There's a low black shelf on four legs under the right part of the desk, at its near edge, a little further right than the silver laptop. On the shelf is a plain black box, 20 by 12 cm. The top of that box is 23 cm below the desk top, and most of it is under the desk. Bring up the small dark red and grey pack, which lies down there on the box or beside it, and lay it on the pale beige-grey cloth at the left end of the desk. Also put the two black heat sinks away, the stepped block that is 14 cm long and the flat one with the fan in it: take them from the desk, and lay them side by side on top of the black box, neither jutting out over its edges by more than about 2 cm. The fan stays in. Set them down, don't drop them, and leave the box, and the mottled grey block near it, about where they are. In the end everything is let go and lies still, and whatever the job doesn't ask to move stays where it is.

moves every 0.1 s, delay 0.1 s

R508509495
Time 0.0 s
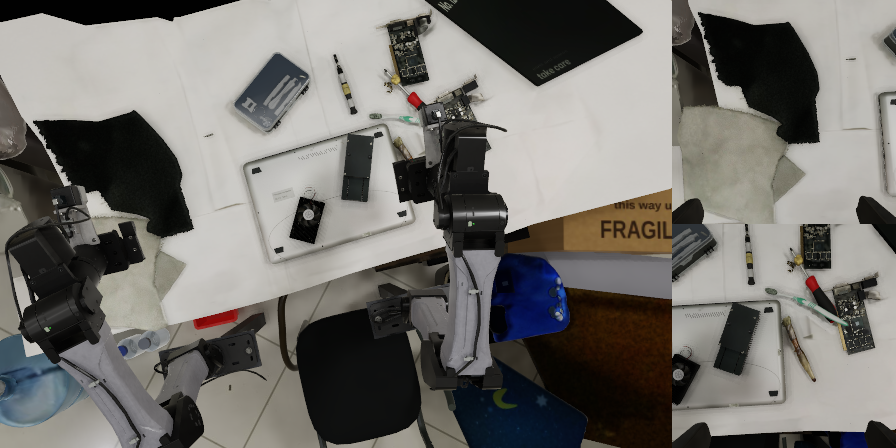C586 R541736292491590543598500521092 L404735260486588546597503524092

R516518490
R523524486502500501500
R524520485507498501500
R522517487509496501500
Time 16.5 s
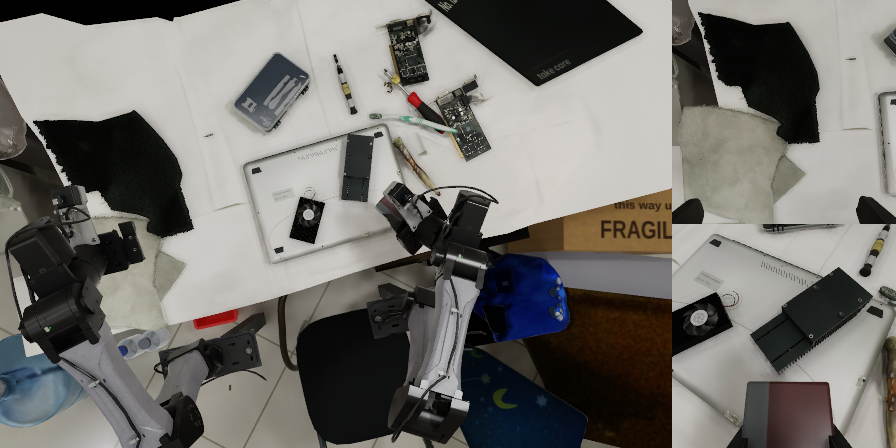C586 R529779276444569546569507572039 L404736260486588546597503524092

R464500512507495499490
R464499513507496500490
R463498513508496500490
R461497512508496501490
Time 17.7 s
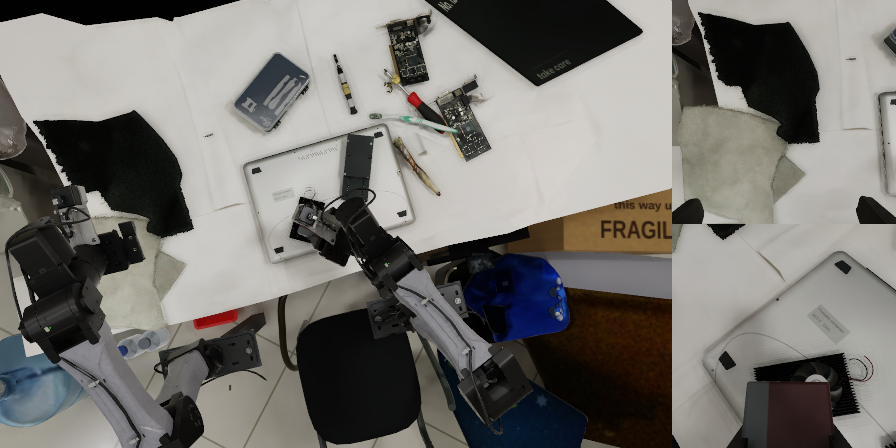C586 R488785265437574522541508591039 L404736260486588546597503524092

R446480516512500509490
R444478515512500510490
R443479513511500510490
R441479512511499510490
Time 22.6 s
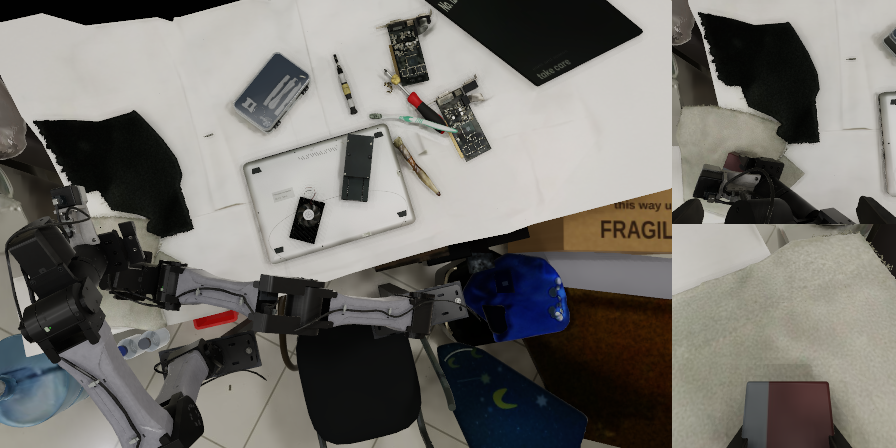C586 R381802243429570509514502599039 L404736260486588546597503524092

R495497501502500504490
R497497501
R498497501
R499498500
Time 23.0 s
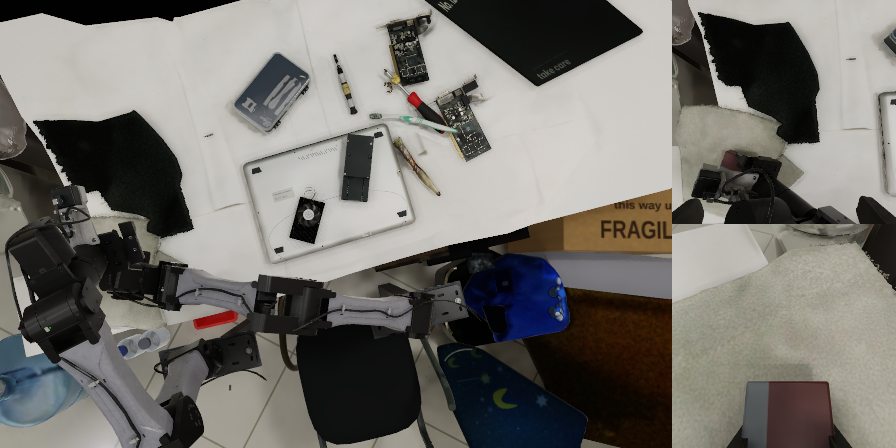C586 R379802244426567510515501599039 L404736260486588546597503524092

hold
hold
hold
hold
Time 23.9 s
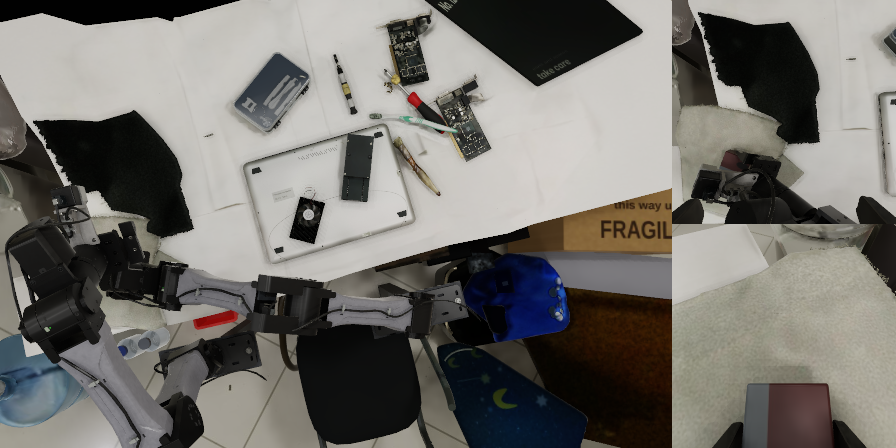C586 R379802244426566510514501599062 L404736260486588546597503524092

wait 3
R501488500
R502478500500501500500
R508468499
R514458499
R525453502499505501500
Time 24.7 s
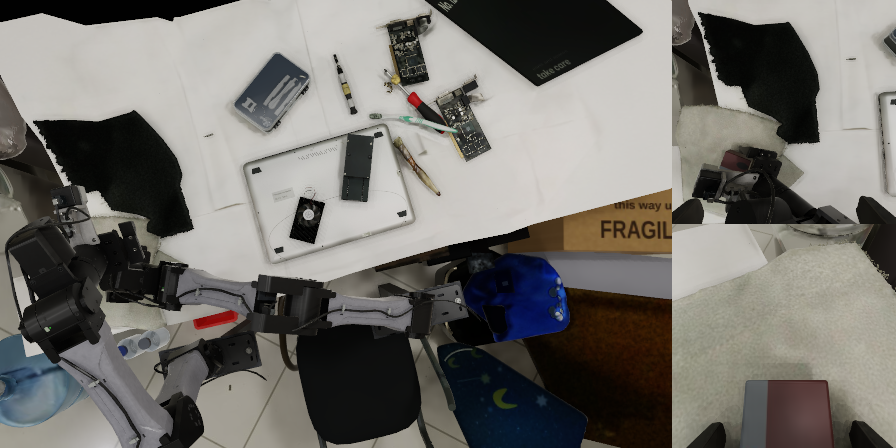C586 R380802244427567511515500599074 L404736260486588546597503524092

R533449506500509502500
R538452512500515503500
R537457517500520504500
R537462521499523505500
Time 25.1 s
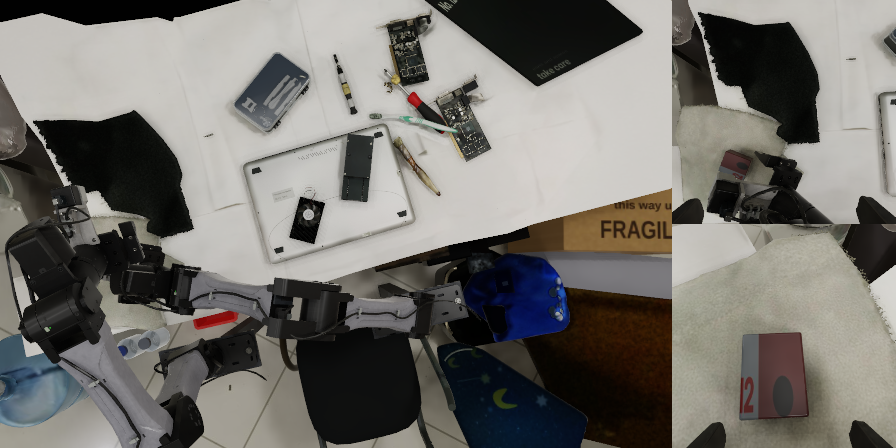C586 R389796244429569515519499598074 L404736260486588546597503524092

R536464523499525506500
R537465523500526506500
R537464523500527507500
R539466522500527507500
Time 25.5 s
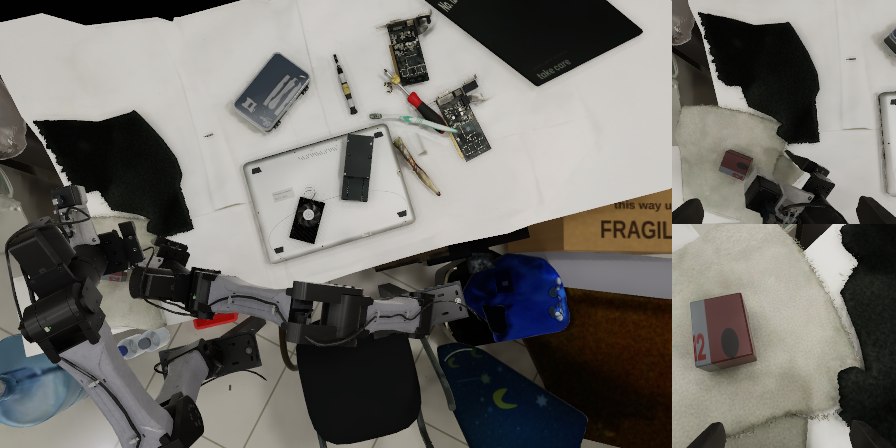C586 R404793251436571531541497591074 L404736260486588546597503524092

R541469520500528507500
R542473518500528507500
R545476517501528506500
R547480515501527505500
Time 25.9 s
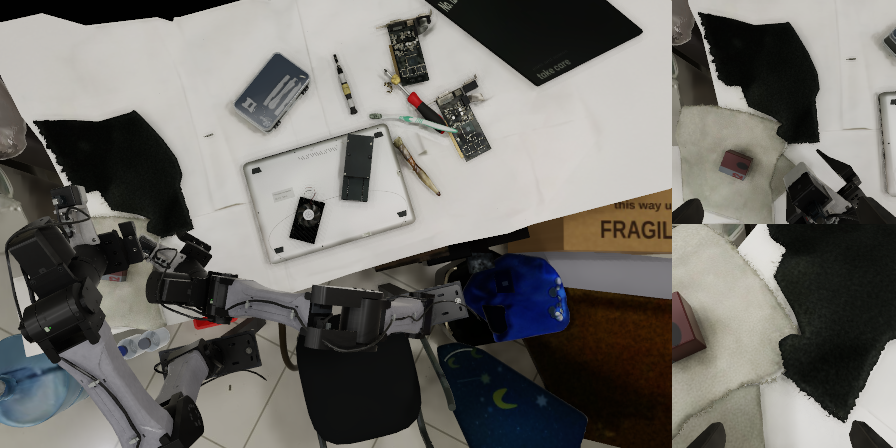C586 R416789256444568547562497579074 L404736260486588546597503524092

R550483515500527504500
R552486513500527503505
R554488512500527502505
R556491510500527501500
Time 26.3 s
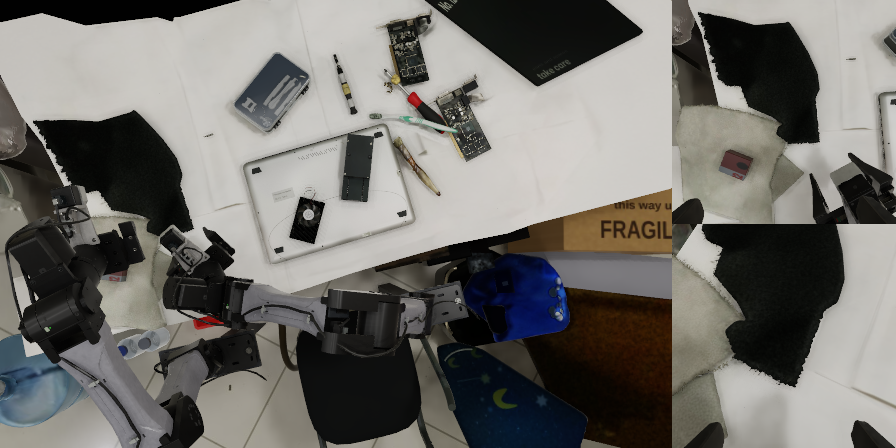C586 R428788259454567559578499562077 L404736260486588546597503524092

R557492509501527501500
R558494508501527500500
R559494507501527500500
R560495505501528500500
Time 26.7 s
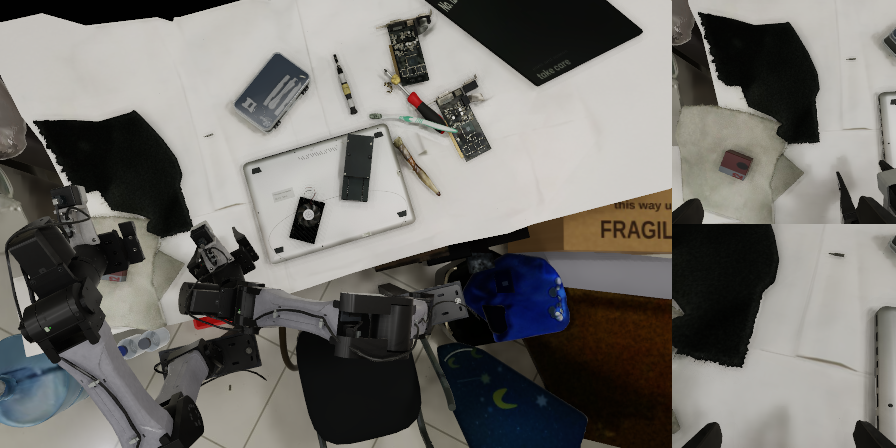C586 R442789261468567567590500543078 L404736260486588546597503524092

R562495504502528499500
R563495503502528499500
R565495502502527498500
R566495501502528497500
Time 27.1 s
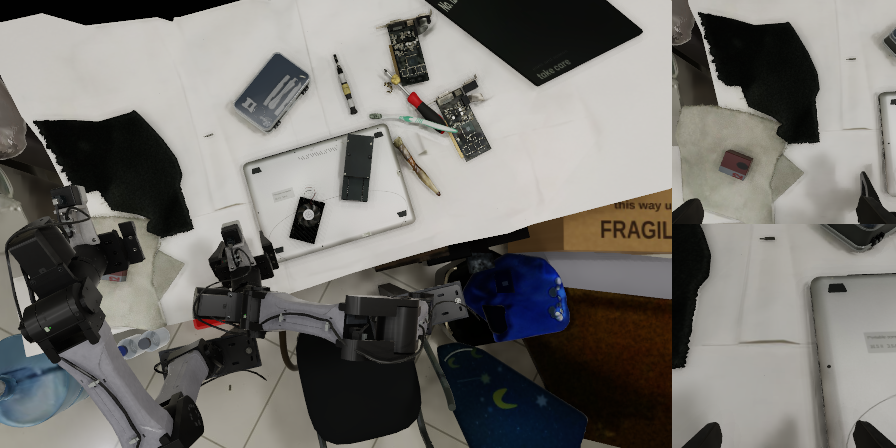C586 R453790262482567572597501523078 L404736260486588546597503524092

R564494499503526497500
R552492499503521497500
R549491499504518496500
R545489500504517496500
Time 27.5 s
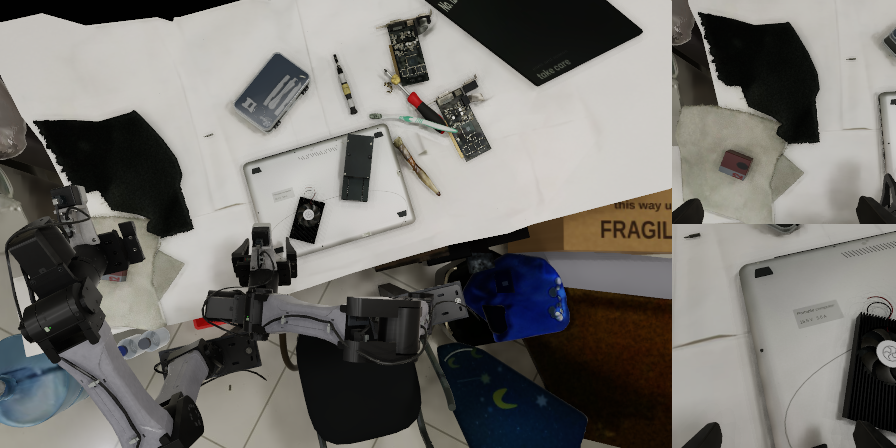C586 R467793261499568573600503499078 L404736260486588546597503524092

R544489500504515495500
R541489500504513494500
R536489500504510494500
R533488500503509493500
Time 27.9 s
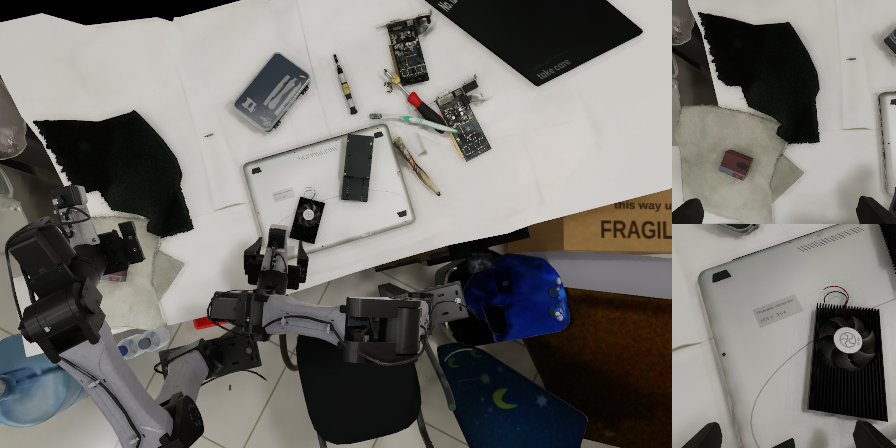C586 R474793260507568573599504486079 L404736260486588546597503524092

R531489499503508493500
R531489499503507493500
R531489499503507493500
R531490499502507492500
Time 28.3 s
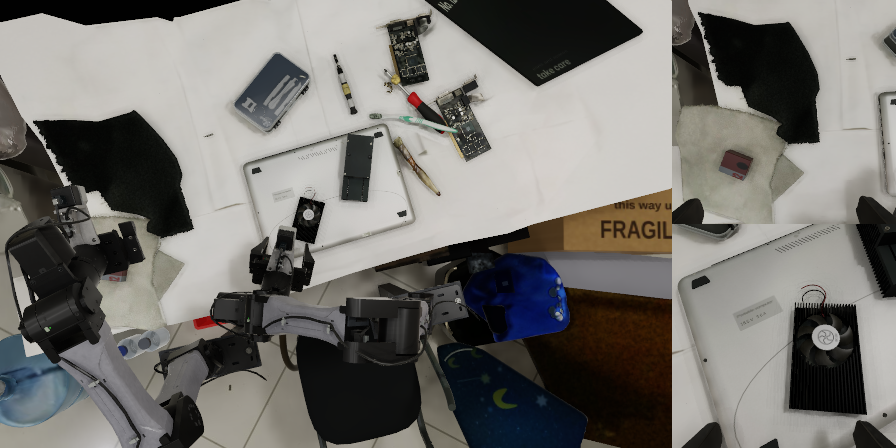C586 R477793259511568573598506480079 L404736260486588546597503524092

R529489499502506492500
R526489500502504491500
R524490500502503491500
R522490500502502491500
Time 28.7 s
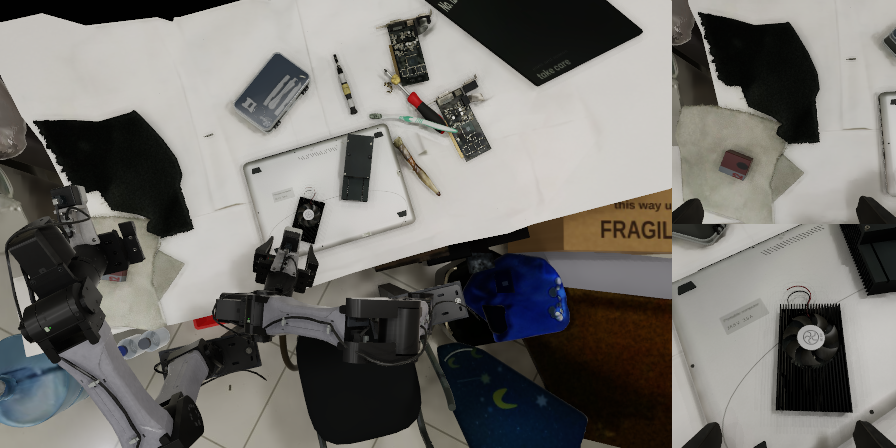C586 R480793259514568572597506475079 L404736260486588546597503524092

R522490500502502491500
R521490500501501491500
R520490500501501491500
R517491501501500492500
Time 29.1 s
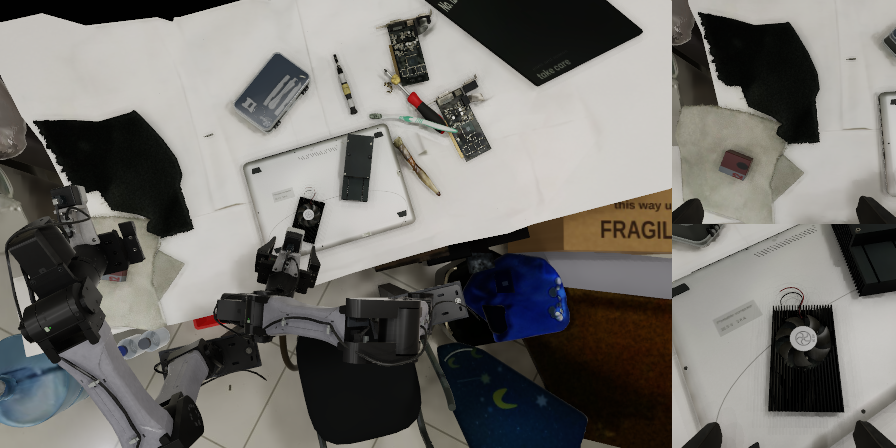C586 R481793259516567572596505474079 L404736260486588546597503524092

R514492501501500494500
R511493501501500495500
R508495501501500496500
R504498501
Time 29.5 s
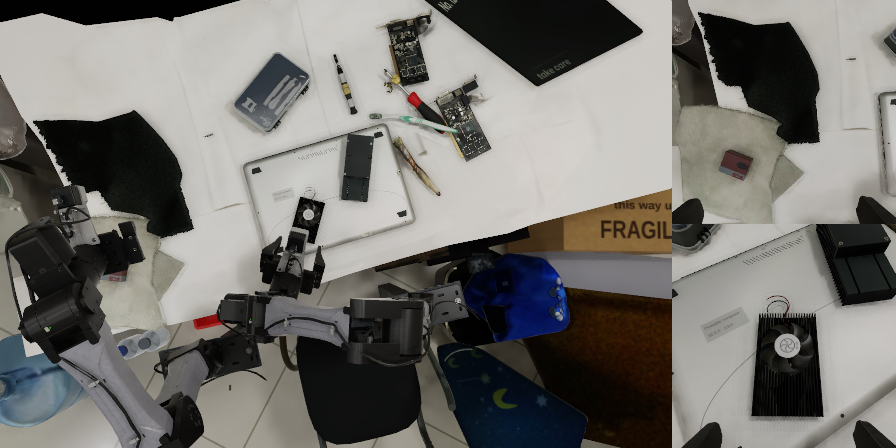C586 R484791259519566573596501474079 L404736260486588546597503524092

hold
hold
hold
hold
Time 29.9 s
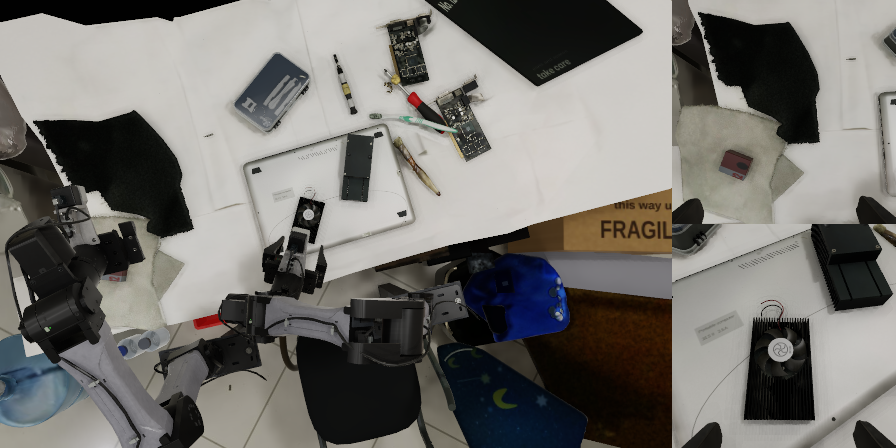C586 R485790259521565573596499474079 L404736260486588546597503524092

R497502510504499501500
R495502520507497501500
R496507527509498501500
R496511532509499502500
R493509524507499503500
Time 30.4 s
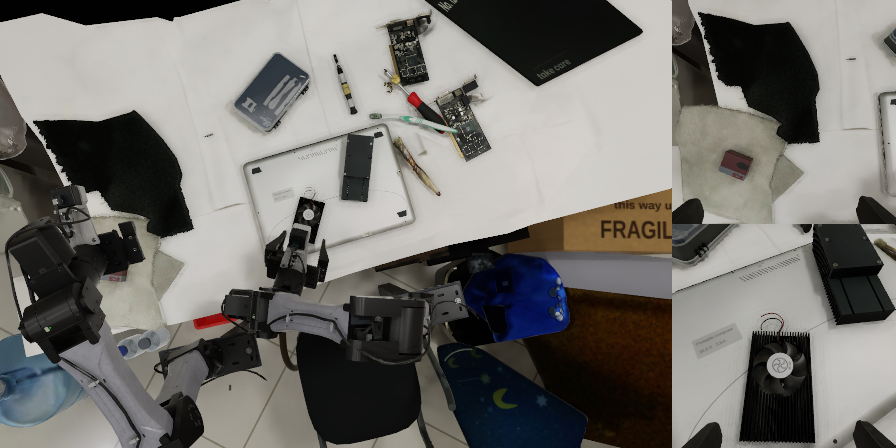C586 R486791262521561576597498475079 L404736260486588546597503524092

R493512520506499502500
R492515517505498502500
R495517517504499501500
R496519514
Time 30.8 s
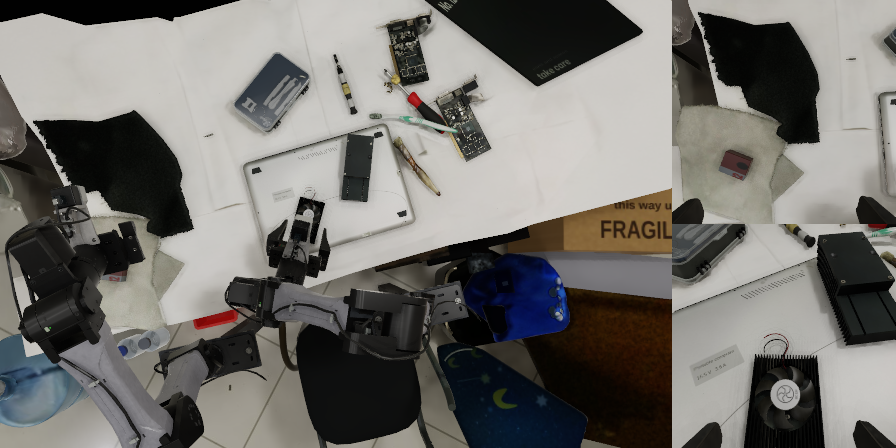C586 R487793268520556580597501475079 L404736260486588546597503524092

R495519511
R495518509501500500500
R496517508
R497516507
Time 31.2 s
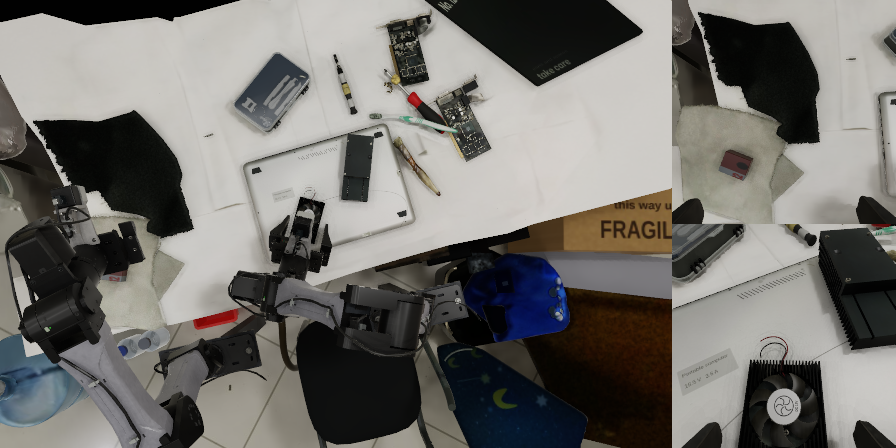C586 R488796271520555581597501475079 L404736260486588546597503524092

R499516506499501500500
R501516505
R499514505
R499513504
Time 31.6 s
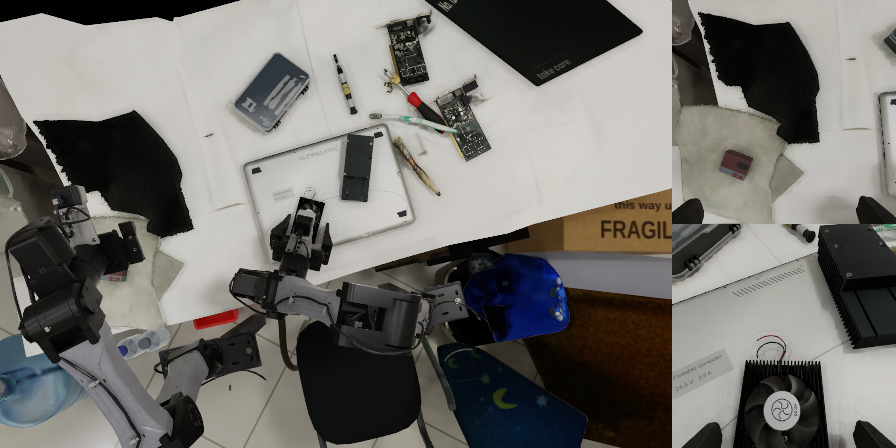C586 R488798271521555581597500474079 L404736260486588546597503524092

R497512504
R497511504
R497511504
R497511504
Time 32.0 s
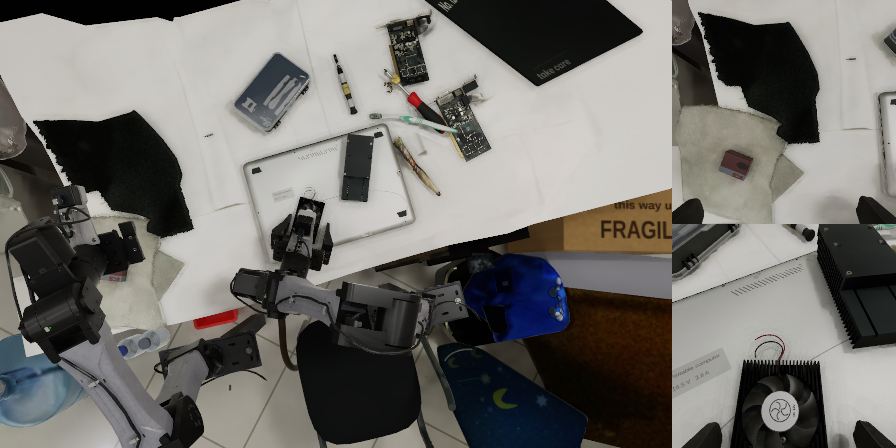C586 R488798271521555581597500474079 L404736260486588546597503524092

R498509503
R498506501
R498503500
R499502500
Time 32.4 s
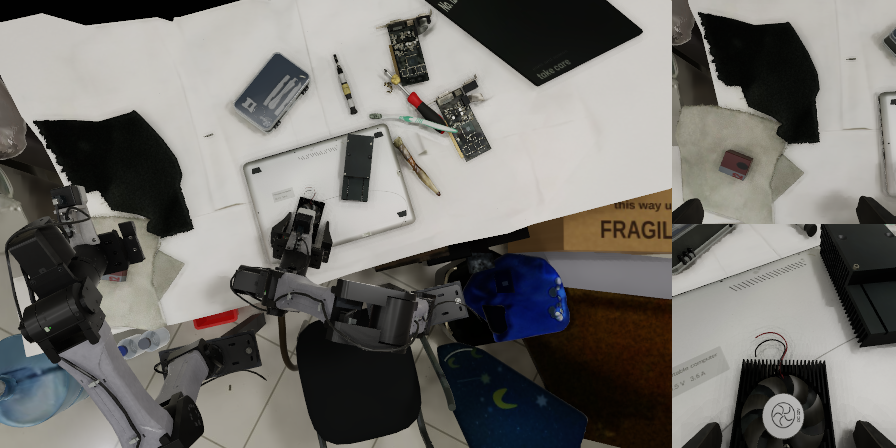C586 R488801272521555581597500474079 L404736260486588546597503524092

hold
hold
hold
R501501499499501499461
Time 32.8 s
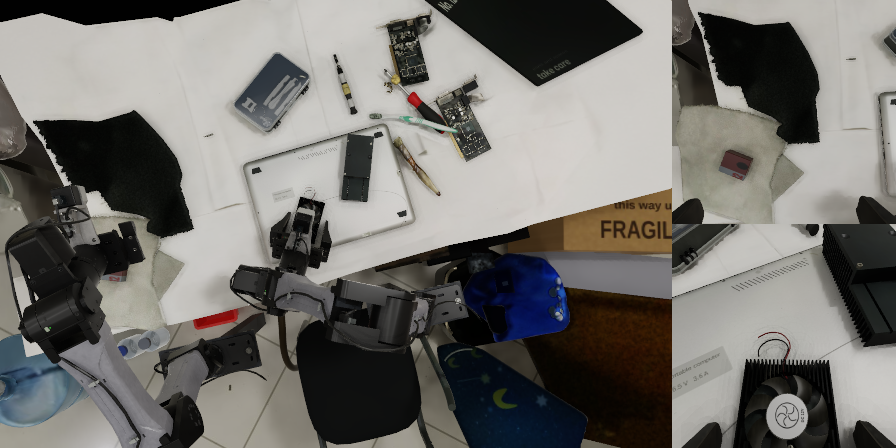C586 R488801272521555581597501474079 L404736260486588546597503524092

R501501499499501499461
R500500499499500499479
R500500499499500499485
R500500499499500499485
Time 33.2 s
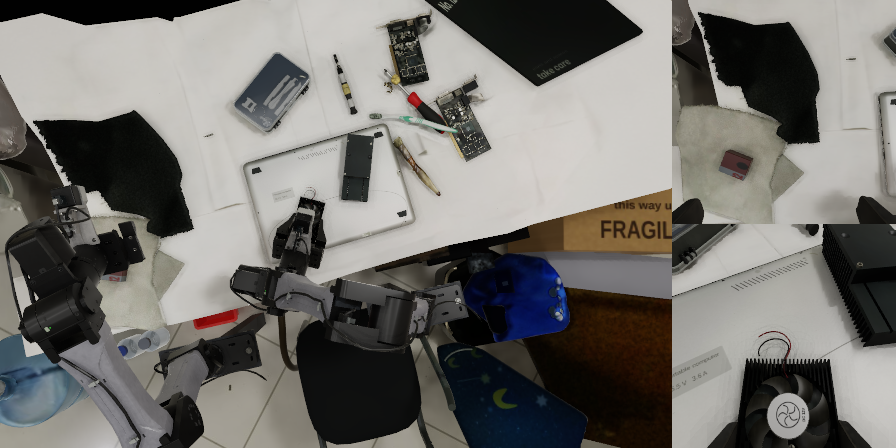C586 R488801272521555581597500474056 L404736260486588546597503524092

R500500499499500499485
R501486500
R502471500
R511458506
R518446513
R526446519502500503490
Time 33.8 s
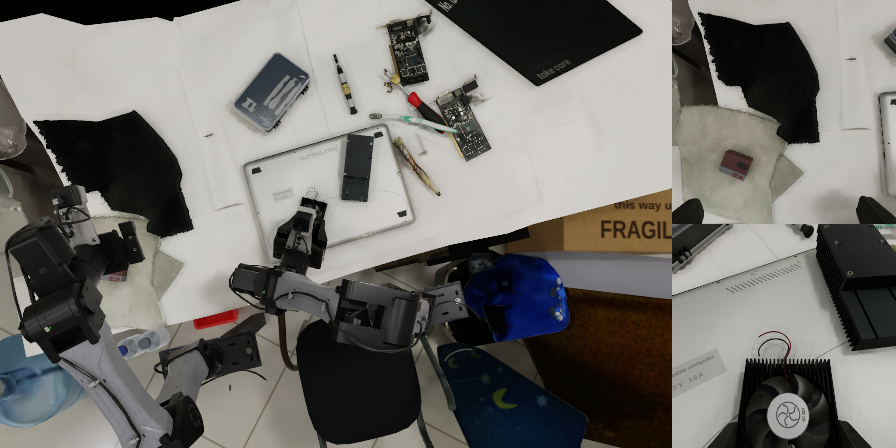C586 R489799272523557579597496474056 L404736260486588546597503524092

R532454520
R537467519502497498490
R538473518501496497490
R534474519502496499490
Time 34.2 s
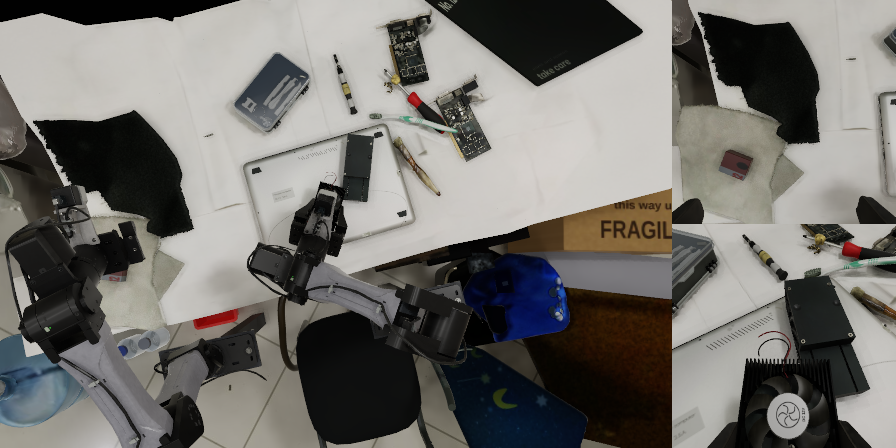C586 R498785279524558578596500471056 L404736260486588546597503524092

R530474519503496502490
R529476519504496503490
R530477518504495503490
R530479517505495504490
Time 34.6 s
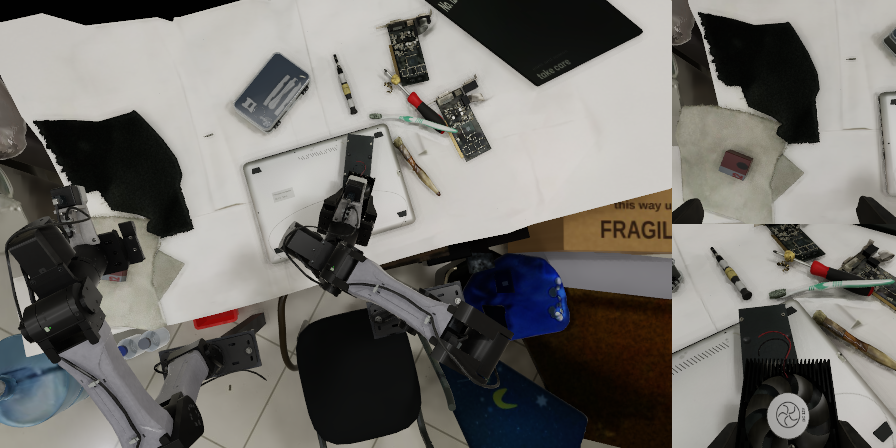C586 R513780283527560575595495470056 L404736260486588546597503524092

R530480516505495504490
R530481516506495504490
R530482514506494504490
R530483513507494504490
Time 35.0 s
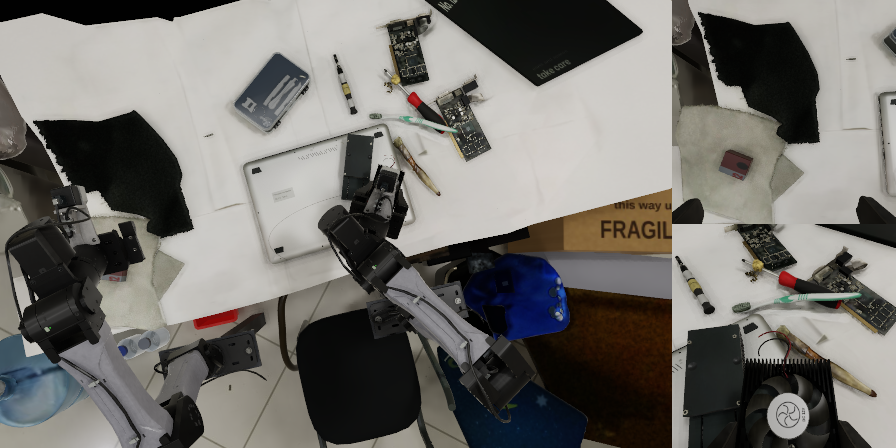C586 R528778286527562573595494469056 L404736260486588546597503524092

R529483512508493504490
R528484511508492504490
R528485511509492504490
R527484511510491503490
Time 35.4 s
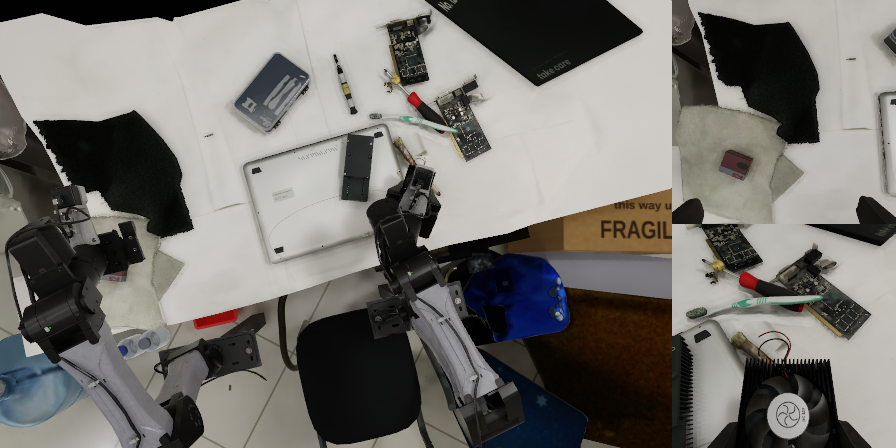C586 R545778286528565570594494467056 L404736260486588546597503524092

R526484510511490503490
R526483510512490502490
R525482510513489501490
R525482509514488500490
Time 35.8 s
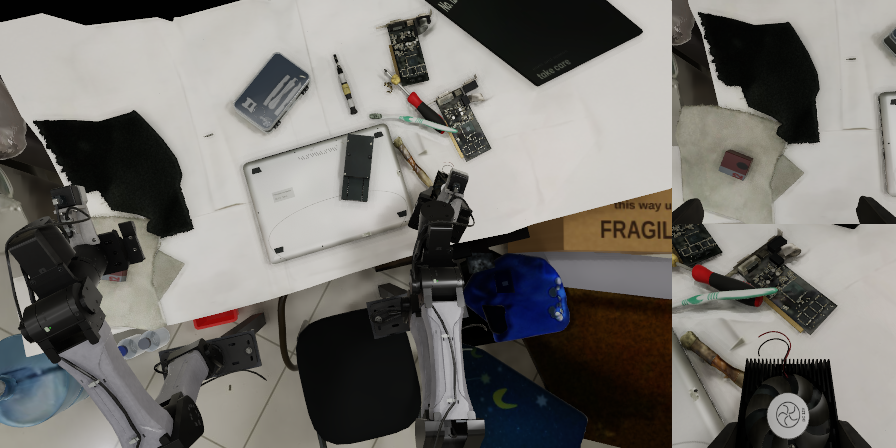C586 R559781283528569567593497464056 L404736260486588546597503524092

R525482509514488498490
R526481508515487497490
R526480507516486495490
R528480506516487493490
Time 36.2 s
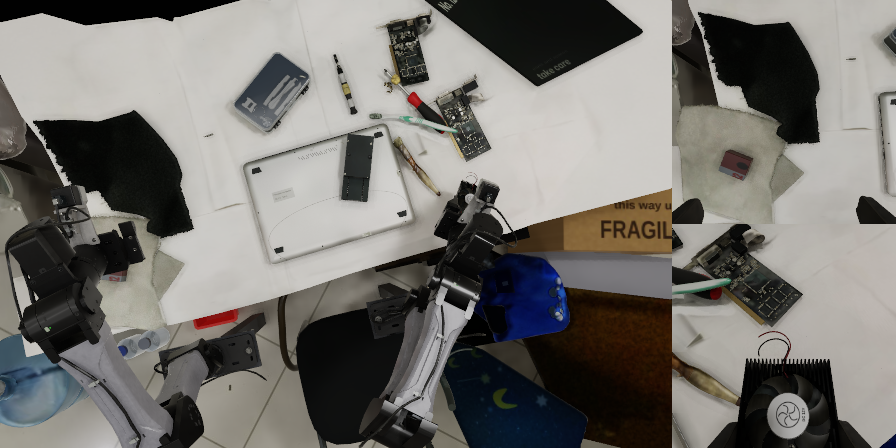C586 R572784278526571565592502461056 L404736260486588546597503524092

R528482505515486492490
R528485502514486491490
R529485498513487489490
R531484497513487487490
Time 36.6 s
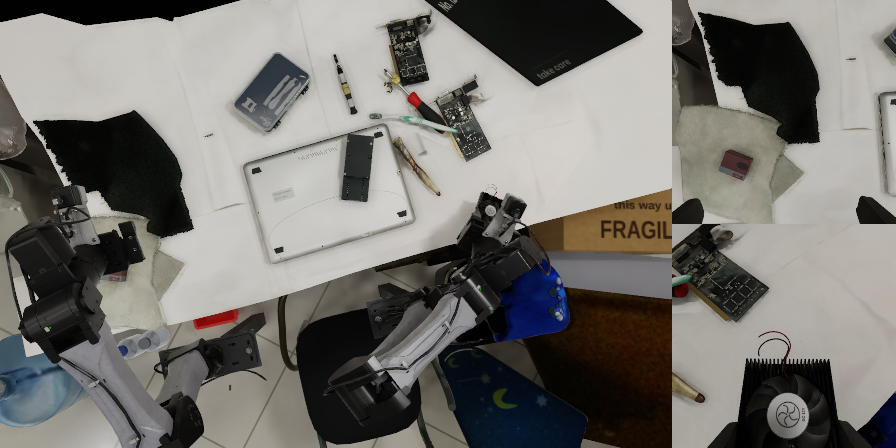C586 R581787273522571566592508461056 L404736260486588546597503524092

R530484494513488486490
R531485491512488485490
R533483489511489483490
R533484487510489482490
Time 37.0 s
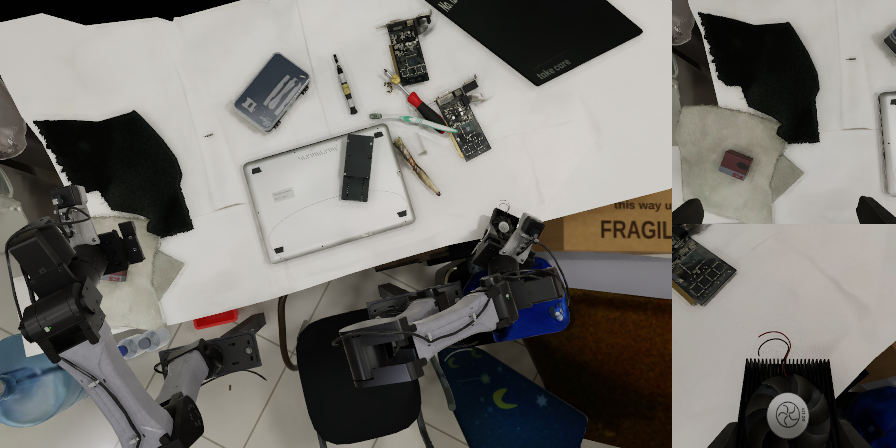C586 R589792265519571568591514460056 L404736260486588546597503524092

R531487484509489483490
R528492482508490484490
R524498481507490485490
R522502481506490485490
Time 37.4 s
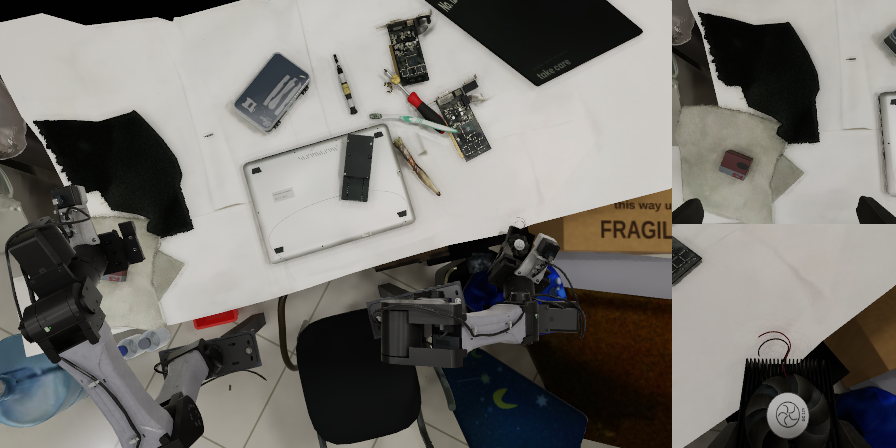C586 R599796255521568570592512462056 L404736260486588546597503524092

R521505481506490486490
R518511483506489486490
R515515485505489487490
R511519487505490487490
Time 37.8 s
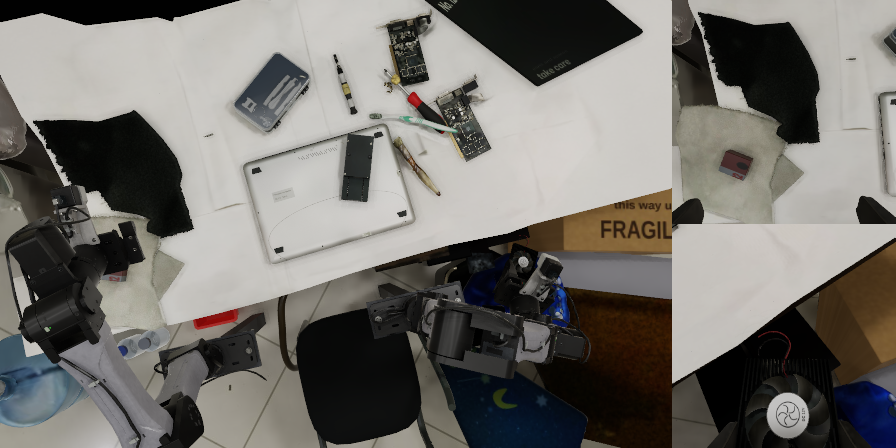C586 R603804246517567572593512466056 L404736260486588546597503524092

R509522491504490487490
R509525494504490486490
R510528495503490485490
R509530497503490485490
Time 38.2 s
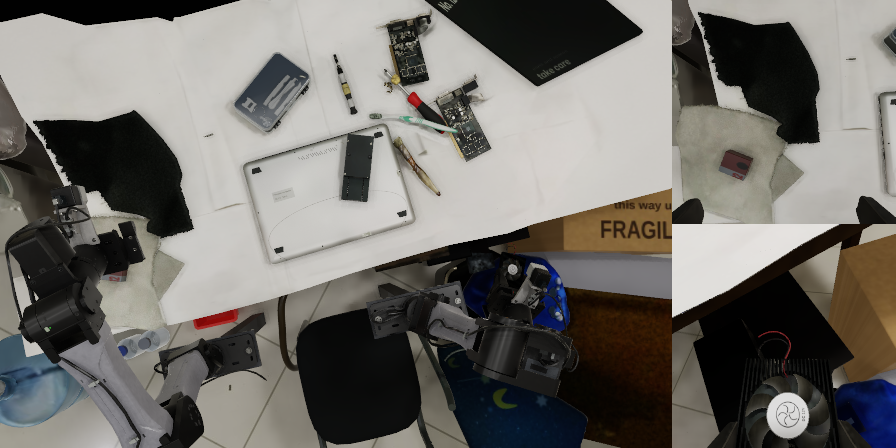C586 R600814243511566575595515473056 L404736260486588546597503524092

R508532499502490485490
R506533501501490485490
R504534504501491486490
R503532505500492487490
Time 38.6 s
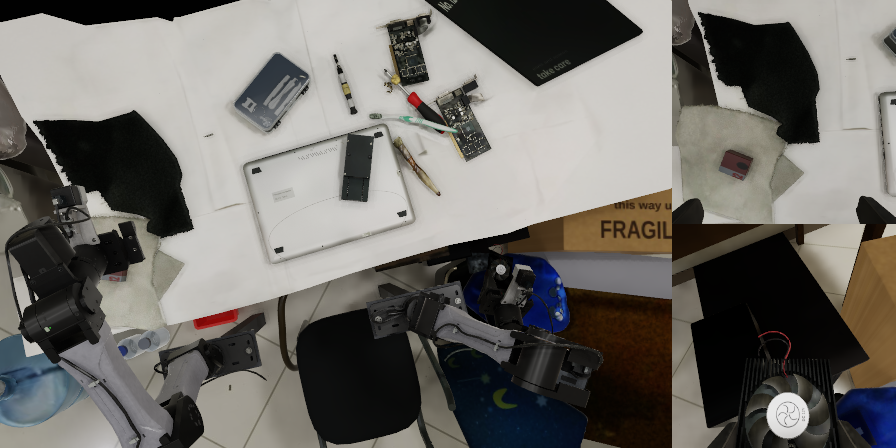C586 R597828243504563577598513483056 L404736260486588546597503524092

R504528505500493488490
R505522504500493489490
R507514504500494489490
R506511505500495491490
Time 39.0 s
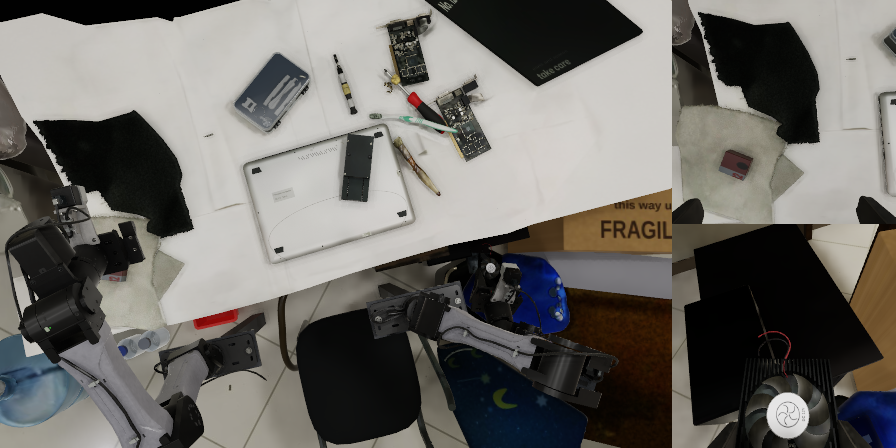C586 R595837243503563577599511488056 L404736260486588546597503524092

R504509506501495492490
R503508507501496493490
R503506506501496494490
R503505507502497494490
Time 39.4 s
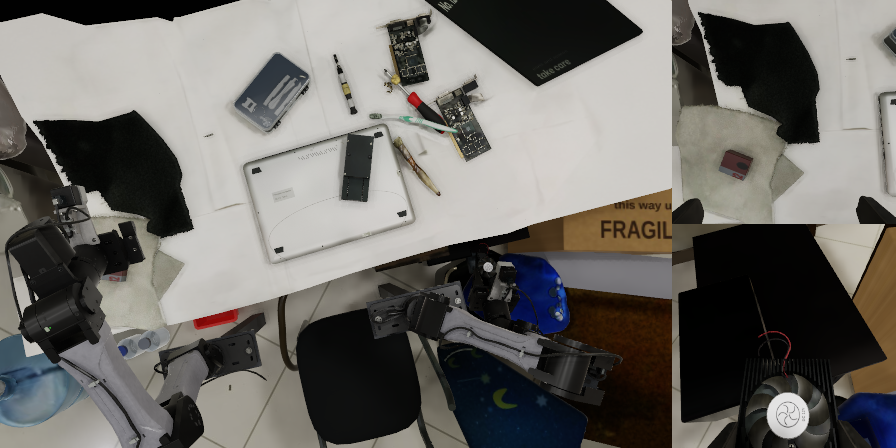C586 R594842244502564577599507492056 L404736260486588546597503524092

R502505507502497495490
R501505507502497495490
R502503507502497495490
R503501506502497495490
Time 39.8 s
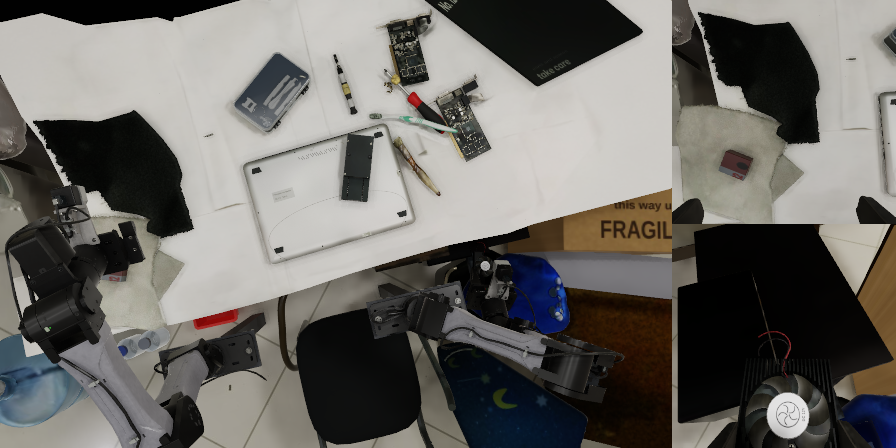C586 R593845245501564577600507493056 L404736260486588546597503524092

R504499505502498495490
R504497505502498495490
R504497505502498495490
R503497505502498496490
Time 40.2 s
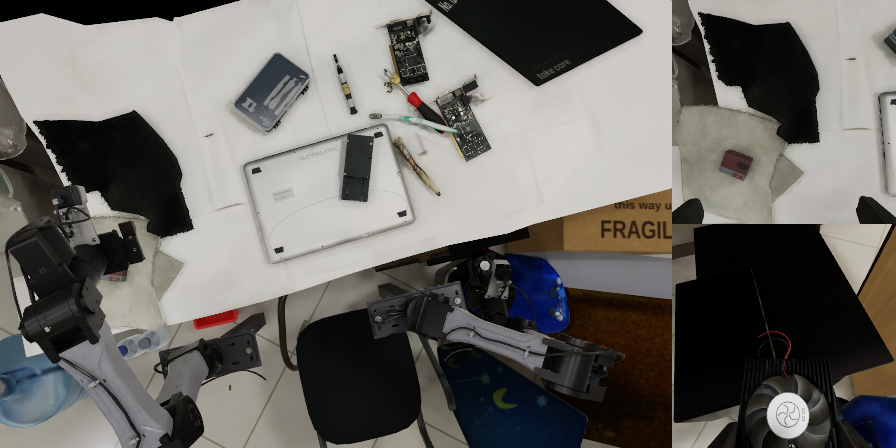C586 R593846245500564577600506494056 L404736260486588546597503524092

R503497505502498496490
R502496505502499497490
R503496503502500497490
R503496503502501498490
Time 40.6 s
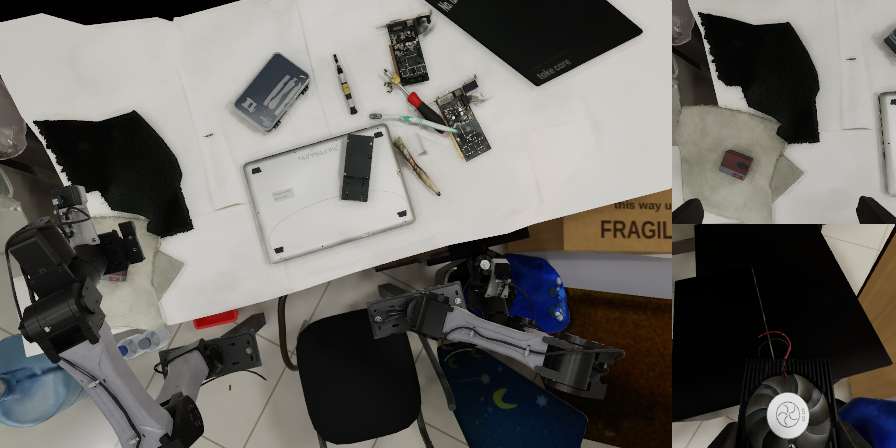C586 R594846245500565576600504496056 L404736260486588546597503524092

R504496502
R503497502
R501497501
R501498500
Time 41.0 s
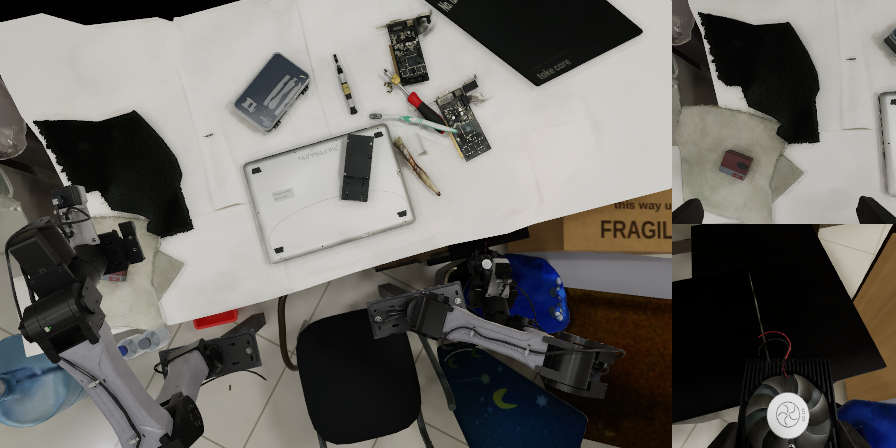C586 R595846246502564577600502496056 L404736260486588546597503524092

hold
hold
hold
R502505504502499499490
R504510508504499498490
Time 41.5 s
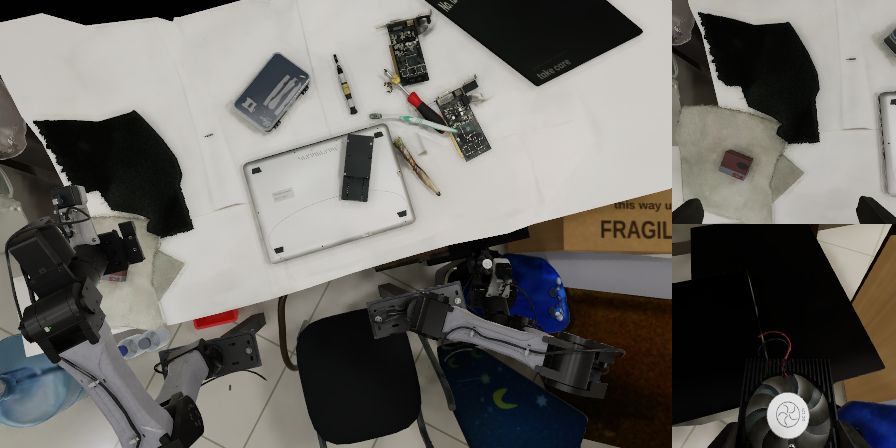C586 R595845246502563578600502496056 L404736260486588546597503524092

R503512509505499499490
R501513508506500500490
R501516508504500500490
R501519510503499500490
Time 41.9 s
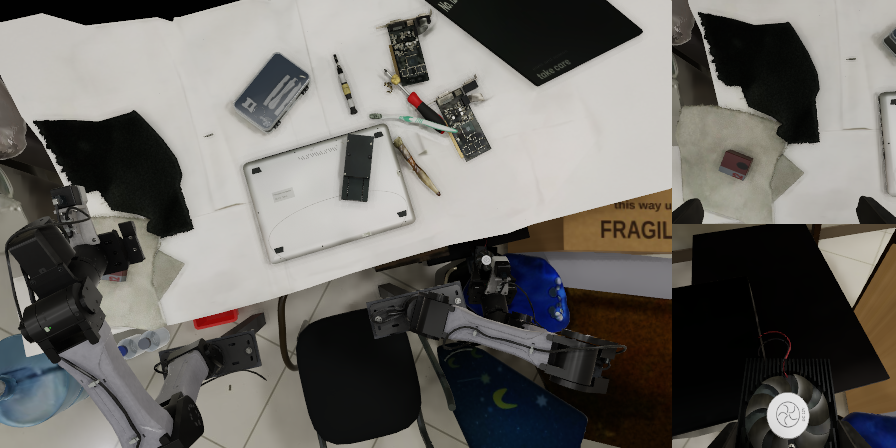C586 R595848248502559580600501497056 L404736260486588546597503524092

R495525515502496500490
R490528518502494500490
R482527517501492499490
R477524516501492499490
